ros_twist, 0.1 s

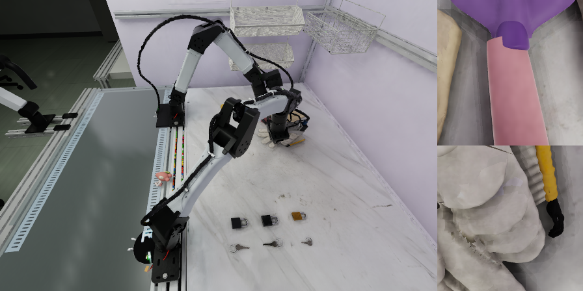R 427 52 22, 17 14 -98, 0 -99 -14, 12. L 441 199 15, 36 -32 -88, -64 -77 2, 51. Camera 126 -501 615, 7 68 -73, 99 -10 0

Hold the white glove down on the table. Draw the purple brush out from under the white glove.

right_twist: {linear: {x: -0.001, y: 0.001, z: -0.005}, angular: {x: 0.00, y: 0.00, z: 0.00}}
right_gripper: {position: 0.012}
left_twist: {linear: {x: 0.000, y: 0.000, z: 0.000}, angular: {x: -0.01, y: -0.03, z: -0.02}}
left_gripper: {position: 0.050}
